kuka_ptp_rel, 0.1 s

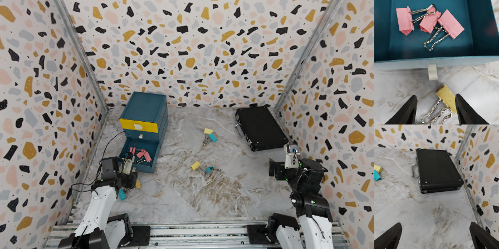R joints -13 27 32 -32 -4 -12, 233 -346 210, 88 -14 -46, -7 -98 16, 89. L joints 12 54 23 -26 14 20, 237 314 59, 56 -13 -82, -20 -98 1, 50. Camera -147 76 874, 66 -3 -75, -1 -100 3

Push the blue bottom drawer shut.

L: PTP_REL {A1 -0.35, A2 -0.02, A3 -0.38, A4 0.30, A5 -0.25, A6 -0.36}
L: GRIP(49.7)
